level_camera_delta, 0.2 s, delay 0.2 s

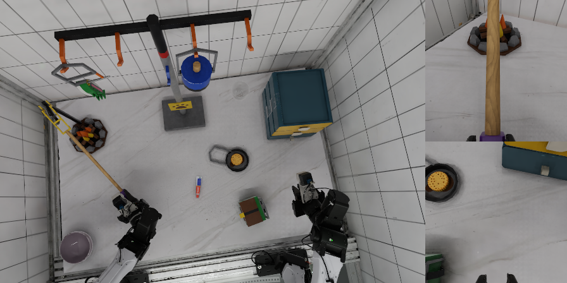R 289 972 26, -21 77 60, 95 1 31, 17. L -322 1057 8, -58 35 74, 79 0 62, 20. Camera 1164, 0 98 19, 100 0 0

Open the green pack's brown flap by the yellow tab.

R500500500500500500501 L500506510498498501489
